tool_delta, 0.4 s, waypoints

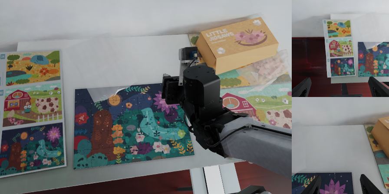R 131 500 305, -12 54 83, 99 2 13, 66. L -284 266 160, -5 88 47, 99 -2 13, 95. Camera 582, 8 90 43, 100 -8 0

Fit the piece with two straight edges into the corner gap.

R529514440499493499499 L500500500
